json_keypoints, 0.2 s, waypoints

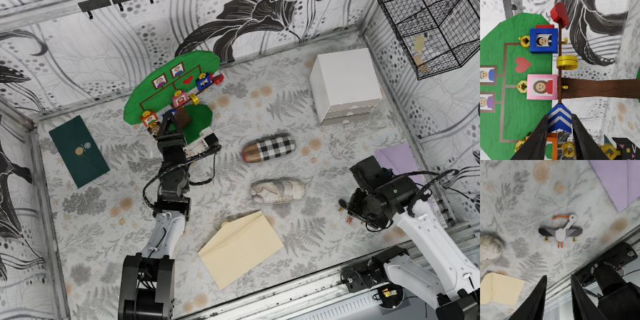R 155 -281 117, -2 0 -100, -75 -66 1, 35. L 528 128 217, 99 -15 3, 3 1 -100, 31. Camera 116 69 1112, 27 -9 -96, -31 -95 0
{"right": {"points": [157.5, -281.5, 237.4, 175.9, -263.1, 117.0, 134.6, -299.8, 117.8]}, "left": {"points": [409.8, 146.1, 213.5, 529.2, 127.9, 191.7, 527.4, 127.2, 243.1]}}

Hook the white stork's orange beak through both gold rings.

{"right": {"points": [157.2, -280.5, 237.6, 175.6, -262.8, 117.2, 134.9, -298.8, 118.0]}, "left": {"points": [411.5, 148.9, 213.4, 530.5, 131.5, 206.1, 530.0, 131.1, 226.0]}}
